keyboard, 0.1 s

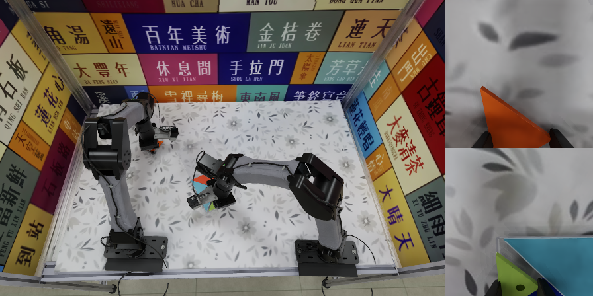R -16 884 296, -22 97 -12, -43 2 90, 32. L -273 893 532, 0 100 1, 20 1 -98, 49. Camera 906, 1 86 51, 100 -1 0

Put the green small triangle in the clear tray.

R> x6 L> x6
